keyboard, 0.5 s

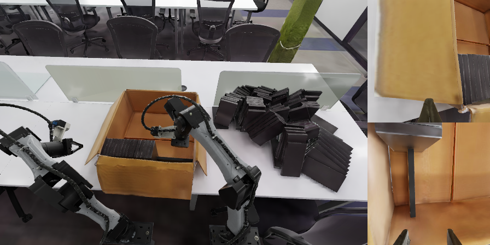R -25 622 400, -22 94 25, 6 -24 97, 41. L -451 659 393, 40 73 55, 90 -44 -7, 0. Camera 890, 0 78 63, 100 -1 0

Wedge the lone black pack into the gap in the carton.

R> f1
